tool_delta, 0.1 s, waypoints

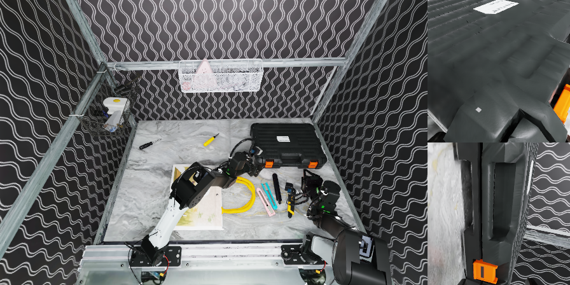R 405 808 432, 0 34 94, -4 -94 34, 43. L 210 846 540, 77 32 56, 59 -2 -80, 79. Camera 902, -2 79 61, 100 2 0

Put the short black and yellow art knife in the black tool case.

R500500500500501500501 L488497500503501503479
